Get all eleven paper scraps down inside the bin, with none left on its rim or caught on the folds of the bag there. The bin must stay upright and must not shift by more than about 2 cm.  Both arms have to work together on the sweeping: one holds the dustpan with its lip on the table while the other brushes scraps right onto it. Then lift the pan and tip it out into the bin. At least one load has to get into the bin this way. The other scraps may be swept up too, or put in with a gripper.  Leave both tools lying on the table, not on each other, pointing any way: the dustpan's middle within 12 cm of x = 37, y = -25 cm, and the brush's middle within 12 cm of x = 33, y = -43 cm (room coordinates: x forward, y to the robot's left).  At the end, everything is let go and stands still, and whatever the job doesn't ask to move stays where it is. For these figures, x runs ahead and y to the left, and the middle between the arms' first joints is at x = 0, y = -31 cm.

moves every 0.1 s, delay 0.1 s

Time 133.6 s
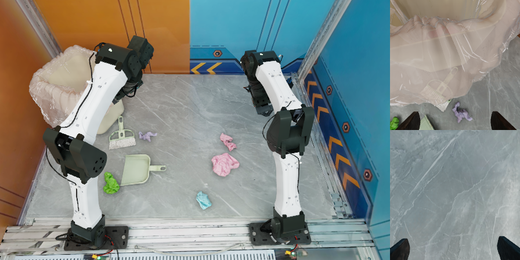C558 R571681391540592506513501401092 L436650383455580540567500574072

L513527489500492496500
L513528491500492495500
L515529492501493494500
L515530493500493493500
L515533493499494493500
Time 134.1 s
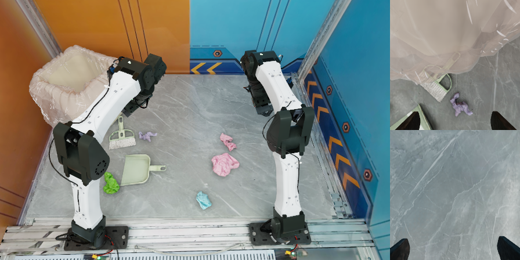C558 R571681391540592506513501401092 L442665380455583533561502579072

L516533494499494493500
L515535494498494494500
L516539494498494494500
L515544495497494494500
L514547495495494495500
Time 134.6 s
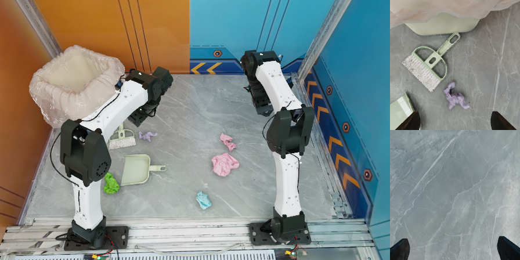C558 R571681391540592506513501401092 L447677378460587529556498583072

L514546495495495496500
L513541495495496496500
L511535494496496497500
L508529495496497497500
L506526494496497498500
